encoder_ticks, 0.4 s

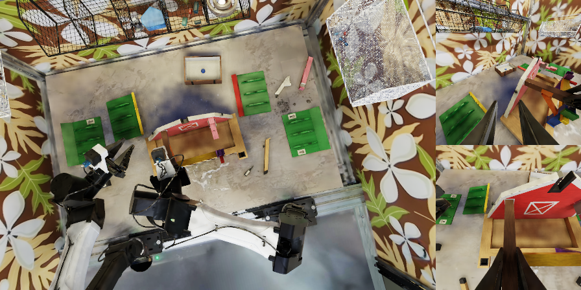R joints 66 112 99 -51 39 55, 283 76 187, 71 4 -71, 5 -100 -1, 18. L joints 4 77 33 28 50 9, 360 194 208, 66 -74 -17, -74 -67 7, 34. Camera 248 -70 867, 8 -2 -100, -21 -98 0
2797,3323,3170,1472,2496,2670,18,2090,2925,2423,2372,2619,2145,34

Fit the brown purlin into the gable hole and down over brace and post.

2810,3300,3094,1549,2533,2652,0,2090,2925,2423,2372,2619,2145,34
